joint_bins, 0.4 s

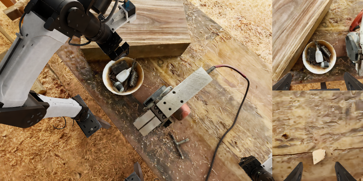R joints -25 122 91 -40 -7 -21, 447 -414 49, 35 -3 -93, -6 -100 1, 57. L joints 12 77 97 -83 6 12, 280 270 310, 46 -1 -89, -3 -100 0, 95. Camera 130 -3 748, 20 22 -95, 78 -63 2

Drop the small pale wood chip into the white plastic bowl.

128 134 127 134 128 126 153 128 128 128 128 128 128 255
